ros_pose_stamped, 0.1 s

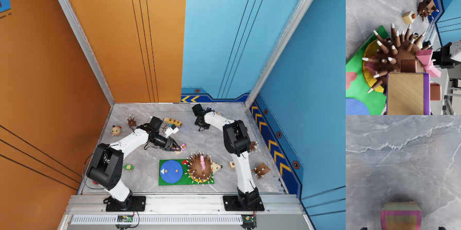R 501 -169 31, 42 -26 -87, -50 -87 2, 60. L 235 32 165, -21 -86 -47, -40 -36 84, 31. Camera -124 56 884, 65 0 -76, 0 -100 -1
right_pose: {position: {x: 0.5012, y: -0.1686, z: 0.0308}, orientation: {x: 0.935, y: -0.247, z: 0.243, w: 0.074}}
right_gripper: {position: 0.0599}
left_pose: {position: {x: 0.2348, y: 0.0324, z: 0.1647}, orientation: {x: 0.824, y: -0.234, z: 0.016, w: 0.515}}
left_gripper: {position: 0.0313}

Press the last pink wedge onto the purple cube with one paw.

right_pose: {position: {x: 0.5106, y: -0.1723, z: 0.0224}, orientation: {x: 0.932, y: -0.252, z: 0.248, w: 0.072}}
right_gripper: {position: 0.0601}
left_pose: {position: {x: 0.2349, y: 0.0322, z: 0.1650}, orientation: {x: 0.824, y: -0.234, z: 0.016, w: 0.515}}
left_gripper: {position: 0.0000}
